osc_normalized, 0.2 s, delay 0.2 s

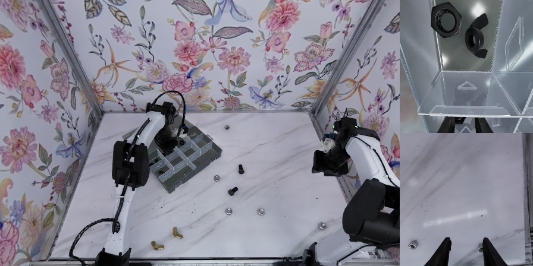R 303 -396 138, 13 0 -99, -26 -97 -3, 40. L 472 188 40, 0 0 -100, -76 -65 0, 25. Camera -124 40 870, 64 0 -76, -1 -100 -1

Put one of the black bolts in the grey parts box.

[0.000, 0.000, 0.000, 0.000, 0.000, 0.000, 0.15, -0.081, -0.133, 0.279, -0.026, -0.083, 0.041, 0.48]
